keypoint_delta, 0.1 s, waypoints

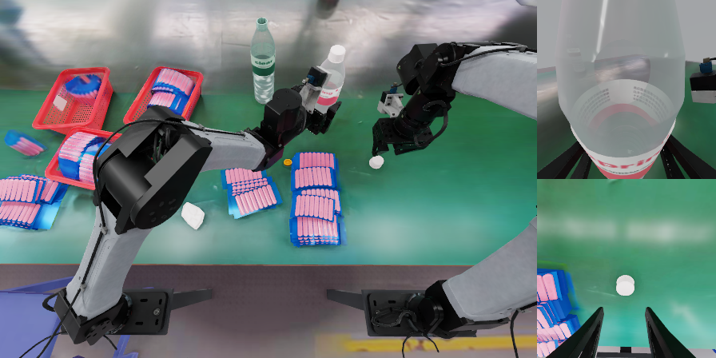R 287 485 292, 1 100 -2, 100 -1 4, 54. L 141 446 427, 68 12 72, 73 0 -68, 76. Camera 553, -1 91 41, 100 1 0

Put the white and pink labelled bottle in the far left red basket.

R500500499500501501500501502 L499499501459497540542497461
